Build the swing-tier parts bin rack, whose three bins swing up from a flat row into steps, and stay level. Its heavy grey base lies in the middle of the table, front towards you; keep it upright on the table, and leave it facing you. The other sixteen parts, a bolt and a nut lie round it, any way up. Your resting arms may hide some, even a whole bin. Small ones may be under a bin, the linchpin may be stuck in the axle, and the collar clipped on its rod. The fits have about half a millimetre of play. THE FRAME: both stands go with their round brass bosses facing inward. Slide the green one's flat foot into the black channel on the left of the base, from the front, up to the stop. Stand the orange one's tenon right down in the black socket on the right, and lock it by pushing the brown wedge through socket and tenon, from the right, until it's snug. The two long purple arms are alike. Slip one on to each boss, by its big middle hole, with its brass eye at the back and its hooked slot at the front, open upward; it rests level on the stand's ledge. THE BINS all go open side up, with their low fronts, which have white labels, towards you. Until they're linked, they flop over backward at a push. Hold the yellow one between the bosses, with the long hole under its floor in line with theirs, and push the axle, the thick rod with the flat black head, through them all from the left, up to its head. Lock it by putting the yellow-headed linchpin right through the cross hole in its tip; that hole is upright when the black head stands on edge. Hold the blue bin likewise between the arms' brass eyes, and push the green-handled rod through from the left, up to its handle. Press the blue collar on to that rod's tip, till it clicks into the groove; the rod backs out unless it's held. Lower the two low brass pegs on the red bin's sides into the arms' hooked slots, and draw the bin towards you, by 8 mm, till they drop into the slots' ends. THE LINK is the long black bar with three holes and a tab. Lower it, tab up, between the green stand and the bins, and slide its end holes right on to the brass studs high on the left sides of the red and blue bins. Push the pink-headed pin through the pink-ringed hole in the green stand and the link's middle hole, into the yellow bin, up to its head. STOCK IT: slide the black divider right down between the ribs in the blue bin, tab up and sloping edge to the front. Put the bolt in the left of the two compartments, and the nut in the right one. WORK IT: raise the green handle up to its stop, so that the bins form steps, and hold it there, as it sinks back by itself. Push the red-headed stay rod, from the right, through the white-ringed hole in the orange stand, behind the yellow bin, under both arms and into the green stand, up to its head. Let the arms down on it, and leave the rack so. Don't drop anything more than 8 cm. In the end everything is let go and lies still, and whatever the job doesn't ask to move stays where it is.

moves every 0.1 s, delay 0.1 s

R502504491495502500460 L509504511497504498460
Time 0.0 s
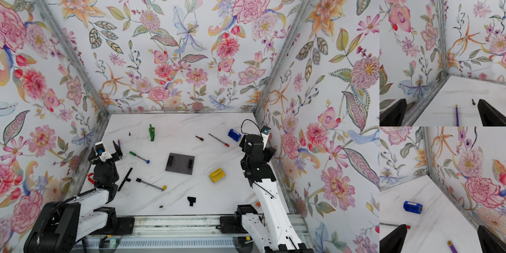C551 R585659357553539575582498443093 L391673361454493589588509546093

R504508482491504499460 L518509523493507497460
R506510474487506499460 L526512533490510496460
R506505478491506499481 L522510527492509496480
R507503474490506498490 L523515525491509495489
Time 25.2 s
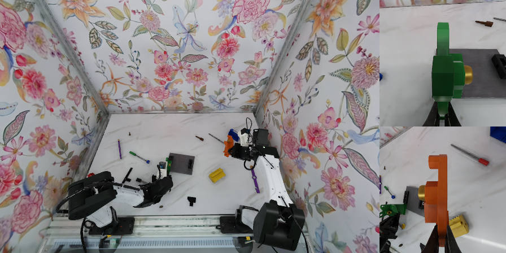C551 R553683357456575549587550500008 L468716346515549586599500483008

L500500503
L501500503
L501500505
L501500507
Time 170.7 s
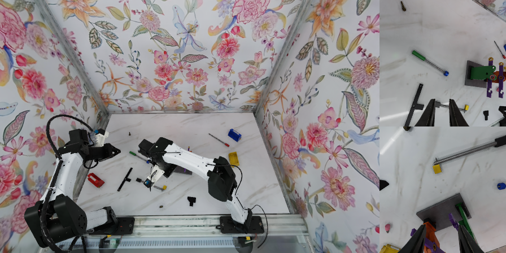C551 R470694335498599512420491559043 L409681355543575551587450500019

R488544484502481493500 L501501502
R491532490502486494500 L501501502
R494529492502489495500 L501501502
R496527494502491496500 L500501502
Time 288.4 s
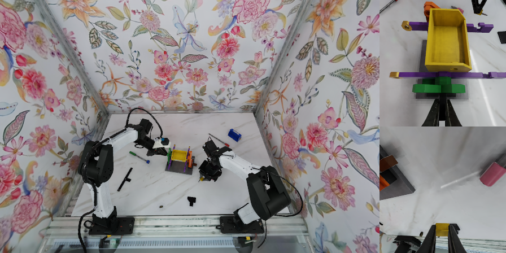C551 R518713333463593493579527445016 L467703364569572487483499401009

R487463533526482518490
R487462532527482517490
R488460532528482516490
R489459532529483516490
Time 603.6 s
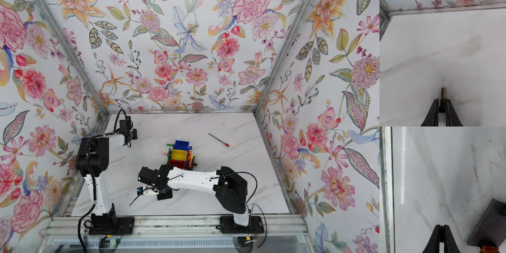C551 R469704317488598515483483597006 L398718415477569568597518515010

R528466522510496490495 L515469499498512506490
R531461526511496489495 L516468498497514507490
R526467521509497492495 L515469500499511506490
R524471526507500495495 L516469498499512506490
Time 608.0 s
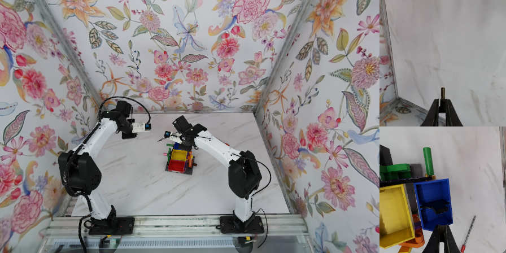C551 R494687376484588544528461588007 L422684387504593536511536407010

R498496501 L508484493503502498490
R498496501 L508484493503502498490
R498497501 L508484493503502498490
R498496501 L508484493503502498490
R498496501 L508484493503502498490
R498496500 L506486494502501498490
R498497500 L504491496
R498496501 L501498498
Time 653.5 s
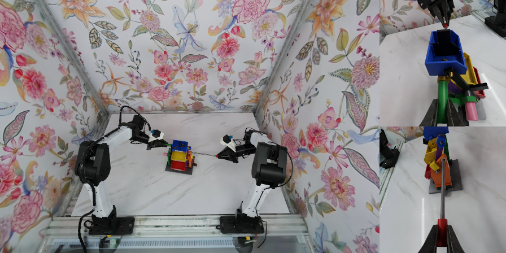C551 R539698360413549502517527595013 L469689371590544492483516403013

L502498497499501497490
L502498497498501498490
L501498497498501498490
L502498497499501498490
L502498497499501498490
L501498497498501498490
L501498497498501498490
L501498497498501498490
L501498497498501498490
L502498497498501498490
L502498497498501498490
L501499497498501498490
L501498497498501498490
L501498497498501498490
R499501500 L501498497498501498490
R498501500 L502498497498501498490
R497501500 L502498497498501498490
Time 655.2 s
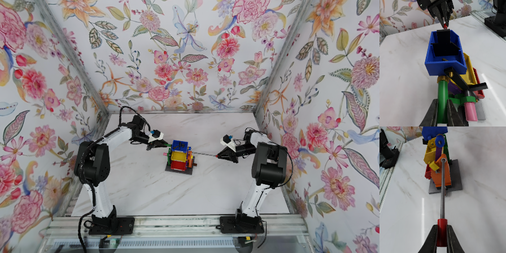C551 R539698361413549502517526595013 L469689370590543492483516403013

R496501500 L501498497498501498490
R494500500 L501499497498501498490
R492500500 L501498497498501498490
R491500500 L501499497498501498490
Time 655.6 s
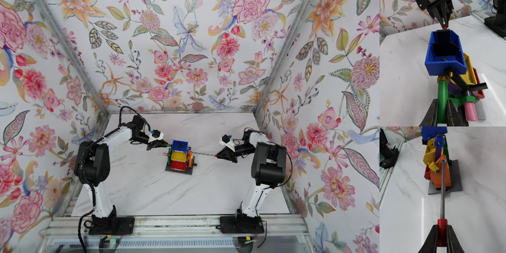C551 R538698361413549502516526595013 L469689370590543492483516403013

R491500499 L501498497499501498490
R491500499 L501498497
R492499499 L501498497499501498490
R492499499 L501499497498501498490
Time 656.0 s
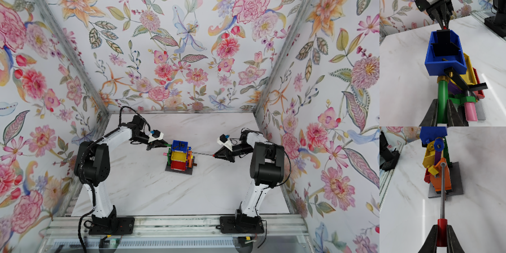C551 R535699362412548501516528595013 L469689370590543492483516403013

R492498499 L501498497499501498490
R493498499 L501498497
R493498500 L501499497
R493498500 L501499497
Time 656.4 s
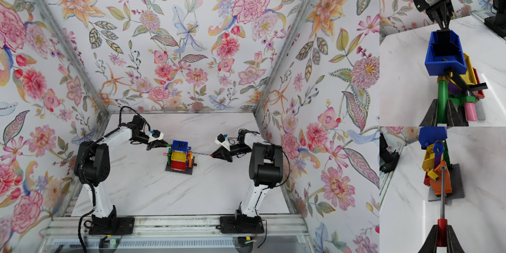C551 R532699362412547501516528595013 L469689370590543492483516403013

R492498499 L501499497
R492498499 L501499497
R492498500 L501499497
R493499500 L501499497
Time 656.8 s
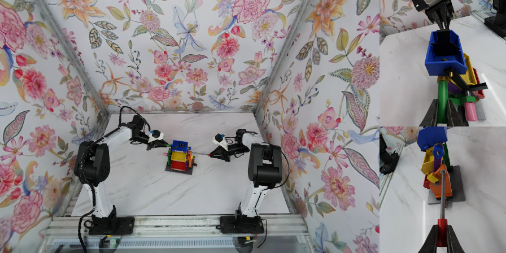C551 R529699362412547501516528594013 L469689370590543492483516403013

R493499500 L501499497
R493499500 L501499497
R493499500502500498490 L501499497
R493498500502500498490 L501499498
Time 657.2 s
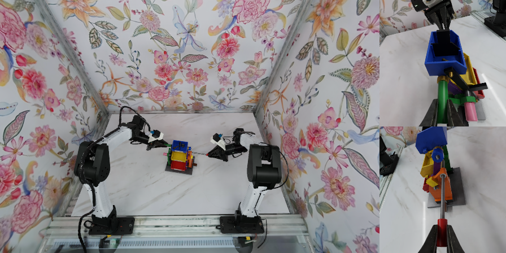C551 R526699363412547501516529594013 L469689370590543492483517403013

R493499500503500498490 L501499498
R493499500503501498490 L501499497
R493498500503501497490 L501499497
R493498500502501497490 L501499497
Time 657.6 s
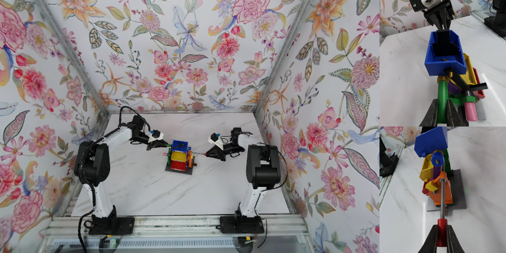C551 R523699363412547500516529595013 L469689370590543492483517403013

R493498501502501497490 L501499497
R493499501503501498490 L501499497
R493499500503501498490 L501499498
R493499500503500497490 L501499498
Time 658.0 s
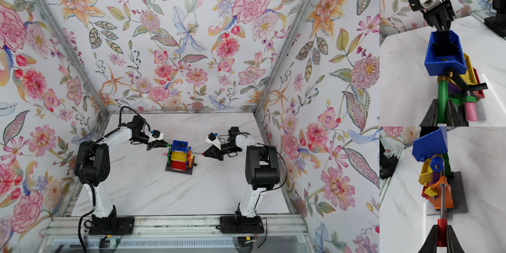C551 R520699364412547500516529594013 L469689370590543492483517403013

R493499501503500497490 L501499498
R493498501503501497490 L501499498
R493499501503501497490 L501499498
R493499501503501497490 L501499498
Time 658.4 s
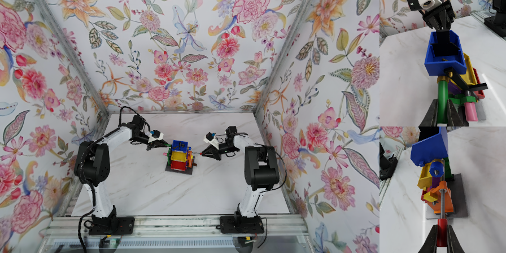C551 R517699364412547500515529595013 L469689370590543492483517403013

R493499501503501497490 L501499498
R494499501503501497490 L501499498
R494499500503501497490 L501499498
R494499500503501497490 L501499498
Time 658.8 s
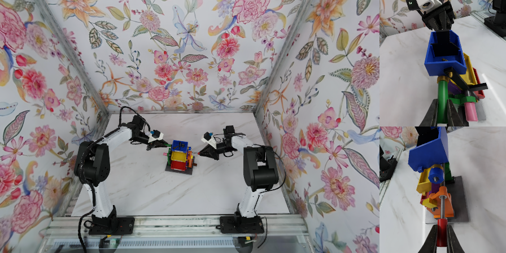C551 R514699365412547500515529594013 L469689370590543492483517403013

R493499501503501497490 L501499498
R493499501503501497490 L501499498
R493499501503501497490 L501499498
R493499501503501497490 L501499498
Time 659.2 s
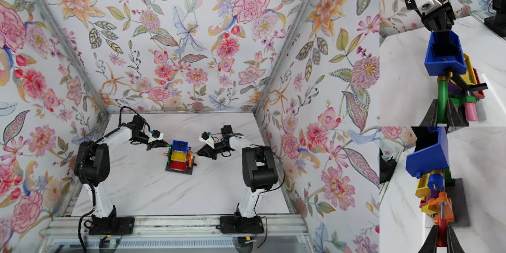C551 R512699365412547500515529594013 L469689370590543492483517403013

R496499500503501497490 L501499498
R499499500503501497490 L501499498
R501499499503501497490 L501499498
R502499499503501497490 L501499498
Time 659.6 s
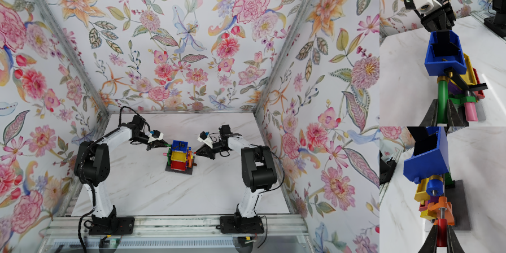C551 R510698365412547500515529594013 L469689370590543492483517403013

R502499499503501497490 L501499498
R502499499503501497490 L501499498
R502499499503501497490 L501499498
R502499499503501497490 L501499498
R502499499504501497490 L501499498
R502499499504501497490 L501499498
R502499499503501498490 L501499498
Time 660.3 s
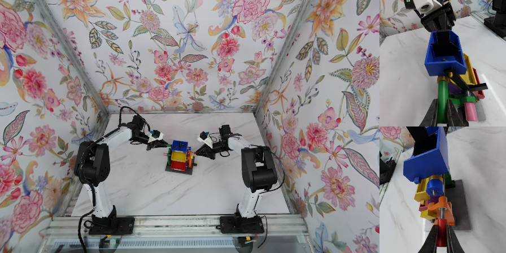C551 R510698365412547500516529594013 L469689370590543492483517403013

L501499498
L501499498
L501499498
L501499499
L501499499
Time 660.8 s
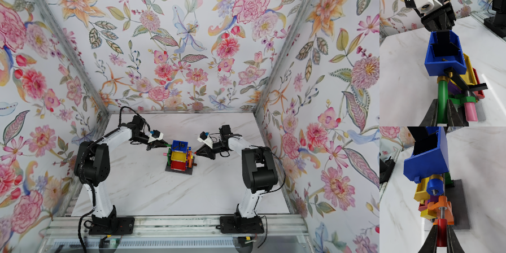C551 R510698365412548501516528595013 L469689370590543492483517403013

L501499499
L501499499
L501499499
L501499499
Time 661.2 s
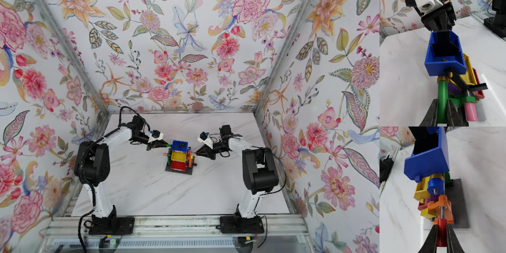C551 R510698365413549502517527595013 L469689370590543492483516403013

L501499499
R498500500500499500490 L501499500
R497500501500498501490 L501500501
R497500501
R498500502
R498499502
R497500501
R497500501
R498500502 L501500502
R498500502 L501500502
R497499502 L501500502
R498500502 L501500502
R498500502 L501500502
R498500502 L502500502
R498499502 L501500502
R498500502 L501500502
R498500502 L502500502
R498500502 L502500502
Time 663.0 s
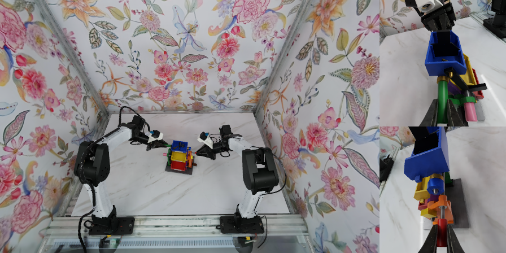C551 R510698365413549502517526595013 L469689370590542491483516403013

R498500502 L501500502
R498500502 L502500502
R498500502 L501500502
R498500501 L501500502
L502500502
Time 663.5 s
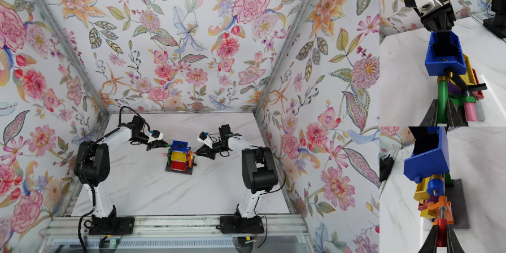C551 R510698365413549501516526595013 L469689370590542491483516403013

L502500502
L502500502
R498499501 L502500502
R497499500 L502500502
R495499500 L502500502
R494499499 L501500502
R493499500 L501500502
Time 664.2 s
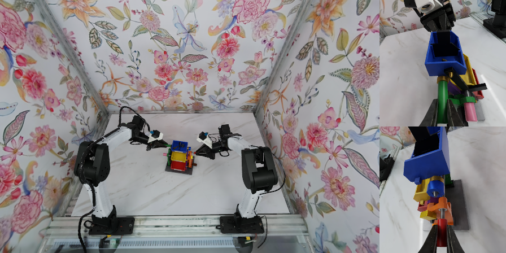C551 R509698365413549501515526595013 L469689370590542491483516403013

R493500500 L501500502
R493500500 L501500502
R493500500 L501500503
R493499500 L501500502
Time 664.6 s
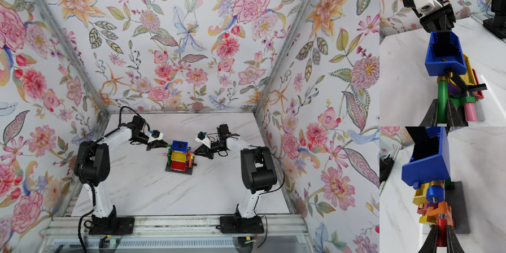C551 R507698366413549501515526595013 L469689370590542491483515403013

R492499500 L501500502
R493499499
R495499499
R496499499 L501500502
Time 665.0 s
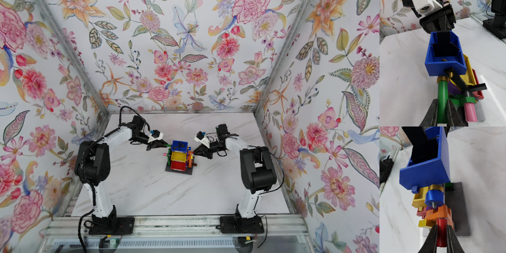C551 R506698366413549501516527595013 L469689370590542491483515403013

R497499499
R497499499
R497499499
R497499499
R497499499
R497499499
R497499499
R498499499
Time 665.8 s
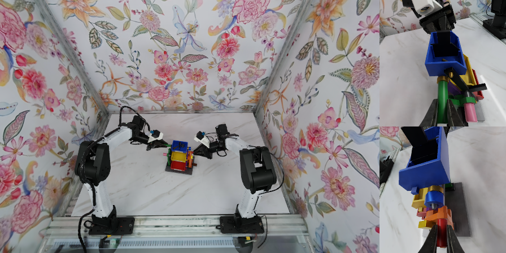C551 R506698366413549501516527595013 L469689370590542491483515403013

R500500500
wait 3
R501500500500500500514
R503500499500500500514 L500500502
R502500499500500500512 L500500503
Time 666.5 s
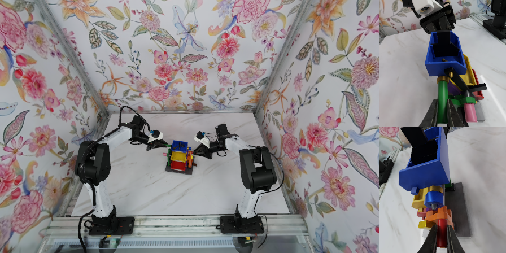C551 R506698366413548501516527595013 L469689370590542491483515403013

R504501500 L500501504
R505502501 L500501505
R505502501 L500502506
R505503501 L500502507
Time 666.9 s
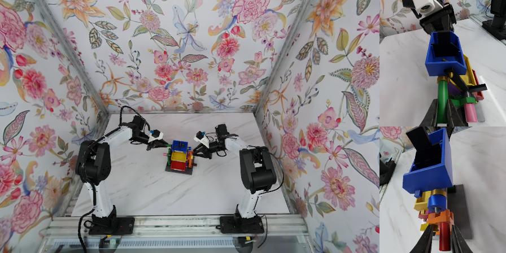C551 R505697365412547500514528595025 L469689370591541490483514403013

R505503501 L500503508
R505503501 L500503508
R505503501 L500503508
R505503501 L500503508
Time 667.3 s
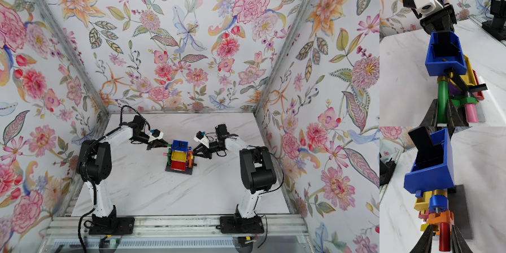C551 R505697365412547500514528595025 L469689370591541489482514402013

R505503501 L500503507
R504503500 L500503507503499501490
R503503500 L500503507503499501490
R503502499 L500503507503499501490
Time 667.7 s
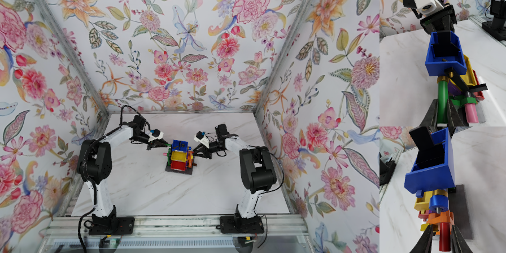C551 R505697365412547500514527595025 L469689371591541489482513402013

R503503500 L500503507503499501490
R503502500 L500503507503499501490
R503502500 L500503507503499501490
R503502500 L500503507503499501490
R503502500 L500503507503499501490
R503502501 L500503507503499501490
R503502501 L500503507503499501490
R502502501 L500503507503499501490
R502502501 L500503507503499501490
R502502501 L500503507503499501490
R503502501 L500503507503499501490
R503502501 L500503507503499501490
R502502501 L500503507503499501490
R502502501 L500503507503499501490
R503502501 L500503507503499501490
R503502501 L500503507503499501490
R502502501 L500503507503499501490
R502502501 L500503507503499501490
R503502501 L500503507503499501490
R503502501 L500503507503499501490
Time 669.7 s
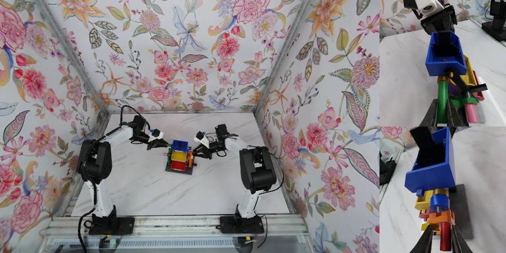C551 R505698365412547499514528595025 L469689371591540489482513402013

R503500503 L499503507503499502490
R504498504500500500500 L498503508503499502490
R508495505 L497503508504498502490
R511492506501501499500 L497503508504498502490
R511491505 L497503508504498502490
R508494502 L497503508504498502490
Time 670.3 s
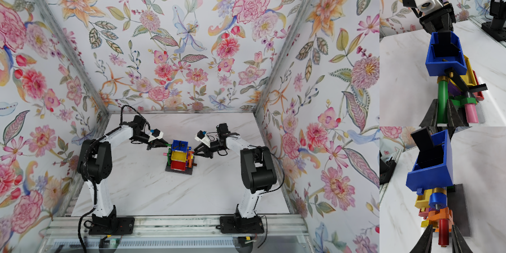C551 R507696366412547500514527595025 L469689371591540489482513402013

R507493501 L497503508504498502490
R508492502500501499500 L497503508504498502490
R509489503 L497503508504498502490
R510488504 L497503507504498502490
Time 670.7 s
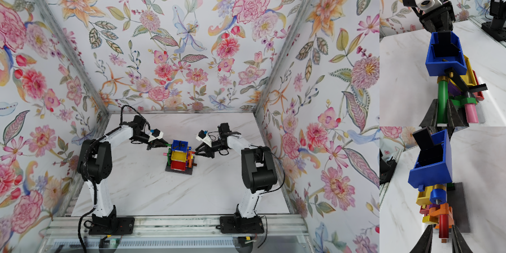C551 R509696366412548499515528595025 L469689371591540489482513402013

R508489503 L497504506503498502490
R506491502 L497503505502498502490
R504493501 L496503504502498502490
R503493502 L497503504501498502490
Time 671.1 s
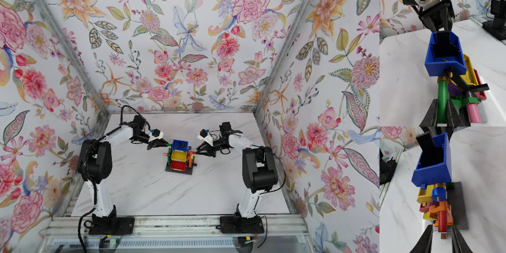C551 R510695366412548500515528595025 L469689371591540489482514403013

R503493503 L497503504501498502490
R503493503 L496503504501498503490
R503493503 L496503504501498503490
R503493503 L496503504501498503490
R503493503 L497502504501498502490
R503493503 L496502504501498502490
R502493503 L497502504501498502490
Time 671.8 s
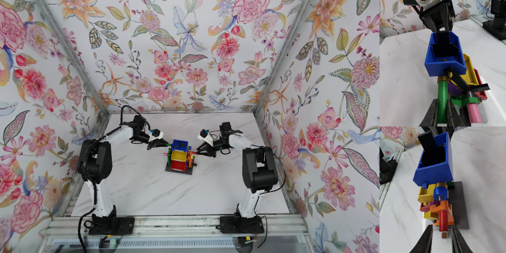C551 R510695366412548499515528595025 L469689371591540490482514403013

R501494502 L497503503501498502490
R501496501 L497502503501498502490
R500497501 L497502503
R500498501 L496502503
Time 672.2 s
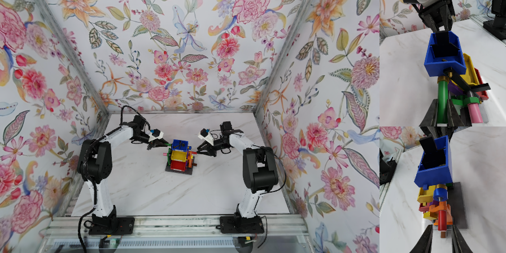C551 R511694366412548500515528595025 L469689372591540490483515403013

R500497501 L496502503
R500498500 L497502502
R500498500 L496502502
R500498501 L496502503
R500498500 L496502502
R500498500 L497502502
R500498500 L496502502
R500498500 L496502502
R500498500 L496502502
R500498501 L496502502
L496502502
L497502502
L497502501
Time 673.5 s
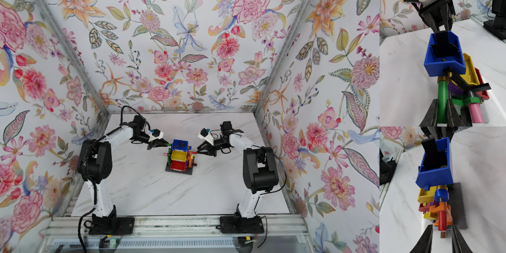C551 R511693367412548500515527595025 L469690372591540490483515403013

L498501501
L498501500
L498501500
L498501500
L498501500
R510489500497505497500 L498501500
R519477500494510495500 L497502501500500503490
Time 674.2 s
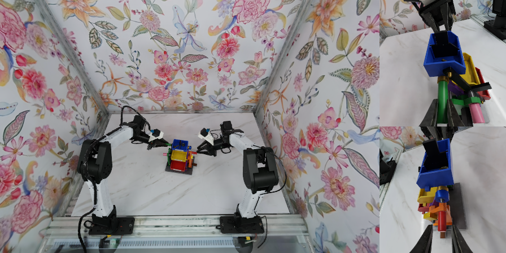C551 R511693367412548501516527595025 L469690372591540490483515403013

R519478500494509495500 L497501501500500503490
R520485498491513494500 L498501501501500503490
R521498495486516493500 L499501501501500503490
R525505493482520492500 L498501501501500503490
